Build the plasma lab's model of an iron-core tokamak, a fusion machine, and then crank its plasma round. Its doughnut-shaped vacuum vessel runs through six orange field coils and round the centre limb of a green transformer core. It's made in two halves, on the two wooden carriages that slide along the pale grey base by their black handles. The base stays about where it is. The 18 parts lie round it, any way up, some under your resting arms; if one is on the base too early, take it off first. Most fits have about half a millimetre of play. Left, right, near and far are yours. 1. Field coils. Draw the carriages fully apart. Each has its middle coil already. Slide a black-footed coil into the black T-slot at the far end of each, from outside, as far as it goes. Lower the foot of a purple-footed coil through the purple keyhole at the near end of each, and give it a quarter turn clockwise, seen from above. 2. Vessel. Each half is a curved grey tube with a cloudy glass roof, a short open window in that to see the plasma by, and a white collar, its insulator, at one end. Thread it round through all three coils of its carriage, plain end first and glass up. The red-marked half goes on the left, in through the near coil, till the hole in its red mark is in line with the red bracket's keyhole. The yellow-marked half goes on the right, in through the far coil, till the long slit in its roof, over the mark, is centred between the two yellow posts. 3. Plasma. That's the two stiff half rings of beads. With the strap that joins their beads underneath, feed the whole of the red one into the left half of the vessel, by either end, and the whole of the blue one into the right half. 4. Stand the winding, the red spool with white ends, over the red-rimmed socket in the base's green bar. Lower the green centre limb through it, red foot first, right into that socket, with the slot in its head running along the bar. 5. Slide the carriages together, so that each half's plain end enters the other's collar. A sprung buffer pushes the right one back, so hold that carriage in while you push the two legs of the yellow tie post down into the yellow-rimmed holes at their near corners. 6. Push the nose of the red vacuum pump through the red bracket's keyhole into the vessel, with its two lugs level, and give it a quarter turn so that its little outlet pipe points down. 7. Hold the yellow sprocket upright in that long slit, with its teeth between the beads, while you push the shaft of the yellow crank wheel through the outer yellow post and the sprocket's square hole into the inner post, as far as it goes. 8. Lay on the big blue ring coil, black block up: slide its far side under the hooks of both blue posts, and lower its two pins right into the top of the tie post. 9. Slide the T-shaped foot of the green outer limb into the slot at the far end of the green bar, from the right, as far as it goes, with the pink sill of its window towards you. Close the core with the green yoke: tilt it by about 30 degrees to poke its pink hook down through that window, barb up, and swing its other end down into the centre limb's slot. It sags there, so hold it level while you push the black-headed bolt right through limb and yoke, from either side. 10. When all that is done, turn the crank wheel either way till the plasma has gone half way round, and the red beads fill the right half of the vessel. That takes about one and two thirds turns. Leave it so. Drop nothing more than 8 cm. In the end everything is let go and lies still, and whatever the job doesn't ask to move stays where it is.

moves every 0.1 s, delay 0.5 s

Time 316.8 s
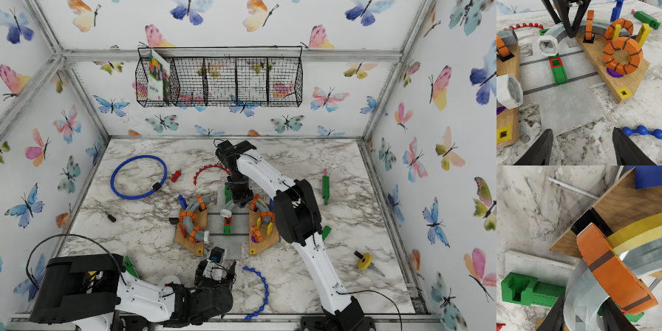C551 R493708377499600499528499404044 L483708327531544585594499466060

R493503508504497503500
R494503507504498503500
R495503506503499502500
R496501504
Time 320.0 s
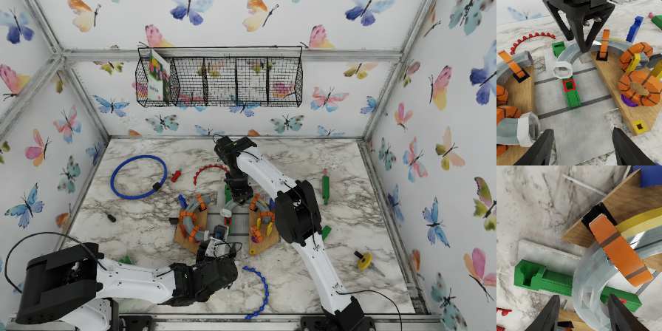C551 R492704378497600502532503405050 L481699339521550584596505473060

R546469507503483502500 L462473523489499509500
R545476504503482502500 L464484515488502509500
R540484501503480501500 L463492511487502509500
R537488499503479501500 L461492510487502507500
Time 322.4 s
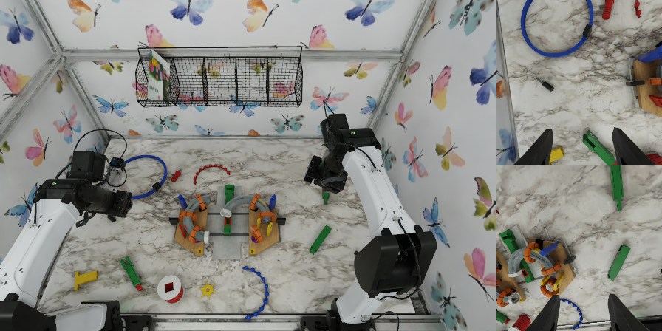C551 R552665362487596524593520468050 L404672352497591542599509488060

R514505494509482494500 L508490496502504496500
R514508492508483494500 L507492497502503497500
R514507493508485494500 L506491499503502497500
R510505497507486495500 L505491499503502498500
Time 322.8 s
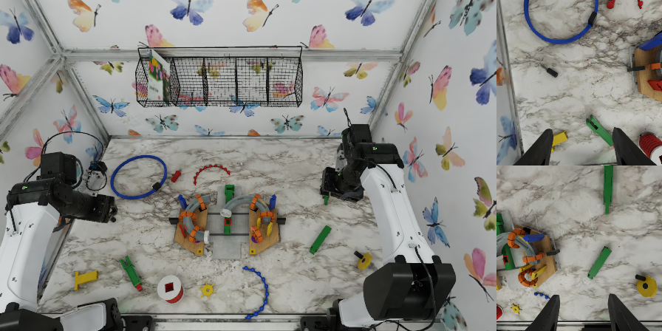C551 R560663354489595530598516485050 L399668345502592539599503488060

R508507500506487496500 L504492500503502498500
R506508503505489497500 L503494500
R506508503505491498500 L501497500
R504506505504493499500
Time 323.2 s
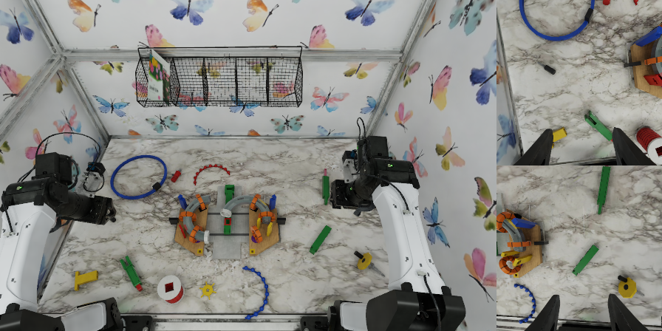C551 R564663349490594534599511499050 L400668344504592538599501486060

R504506505504494499500
R504507505504493498500
R504508504504494498500
R503506506504495499500
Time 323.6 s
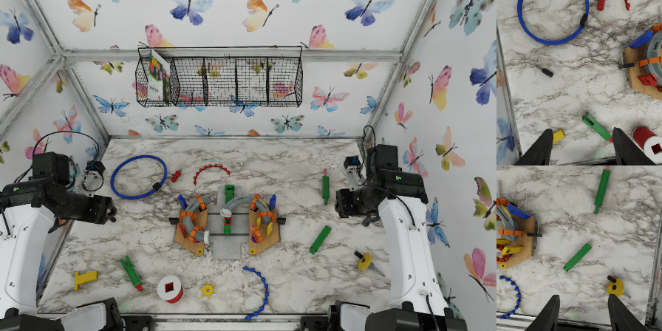C551 R567664345492593537599505510050 L401666344507591541599500484060

R502505508503497501500
R502506510502498501500
R501506510
R501507510
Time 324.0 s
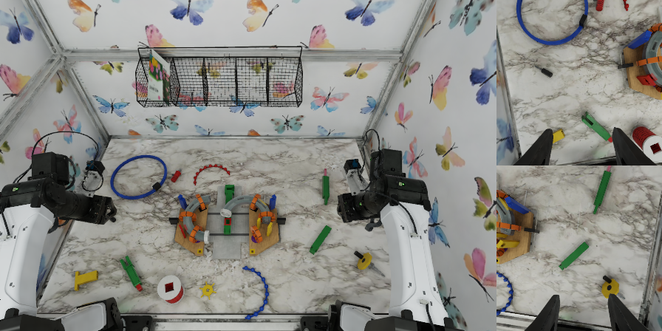C551 R569664343493592538599502515050 L401666344507591541599500484060

R501507510
R501506509
R500504507
R500503505
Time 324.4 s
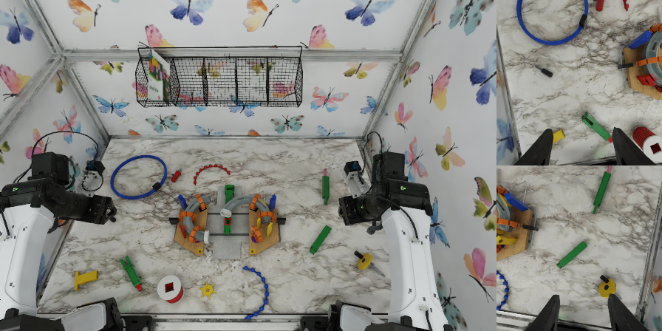C551 R569664343493592539599500517050 L401666344507591541599500484060

R500502502
hold
hold
hold
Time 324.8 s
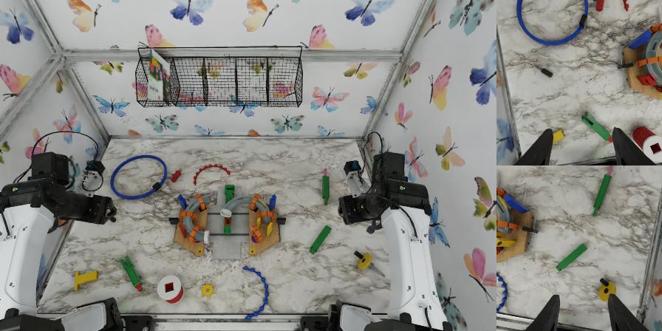C551 R569665345492591540598501518051 L401666344507591541599500484060

hold
R494502496498501501500 L503503506
R488505492496502501500 L506506511501500502500
R478509483492505501500 L513512522502501503500
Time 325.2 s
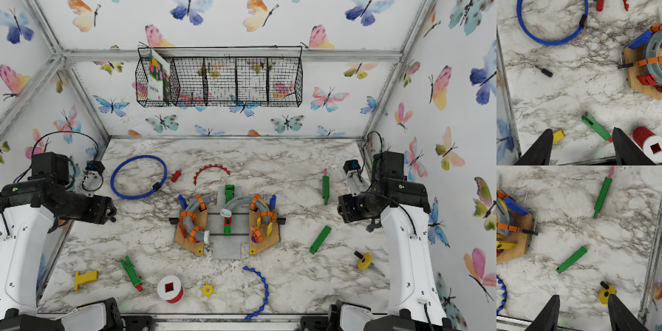C551 R569666345491591541598501518051 L401666344507591541599500484060

R471512475490508501500 L520517530503501503500
R475510473490509500500 L518520529502499502500
R480508468490513498500 L520522529503498502500
R483509465490515496500 L523520529505497503500
R481511460489515495500 L528521530505498503500
R486512456491517493500 L530521529506497502500
R492510455493519491500 L531522528507496501500
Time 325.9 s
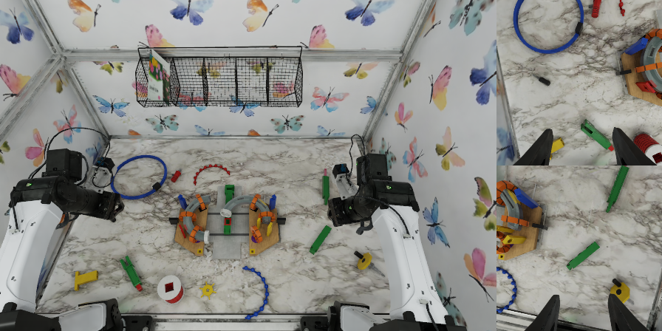C551 R560669341489594533598505519051 L407669351507591542598502480060

R497510454494520489500 L532521525507496501500
R501509463498519487500 L535520523508497500500
R504509471502519486500 L536519521508497500500
R507509478506518486500 L537520519508497499500
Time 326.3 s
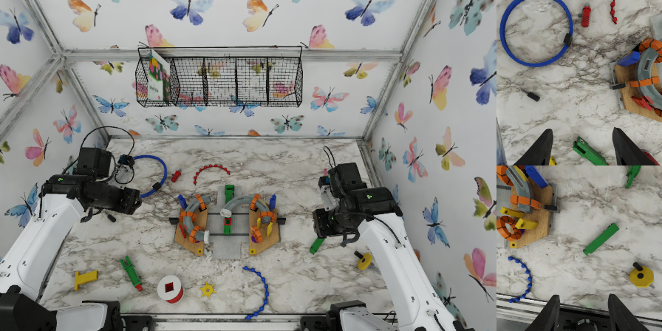C551 R551672333492596526599505513051 L415674357506590544597505478060

R502510491510515488500 L538519515508496499500
R497510503513513490500 L539519513509496498500
R491511512514511491500 L539519510509496498500
R483514518516508493500 L539518507509496497500
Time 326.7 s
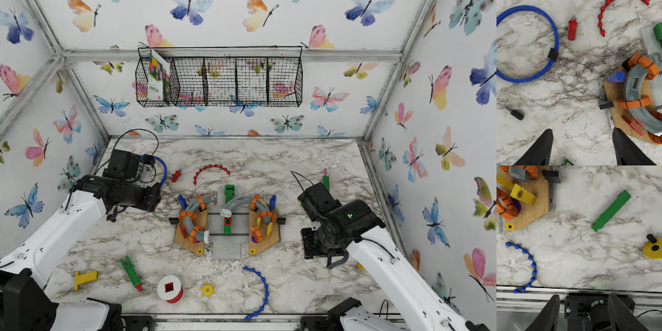C551 R545676320501598520600498505051 L426680364506587549597507477060

R477516521518506494500 L540518505509496496500
R473516523519504496500 L540517502509497496500
R470517521521504498500 L540517499509497495500
R469517519522503500500 L539517496508497494500
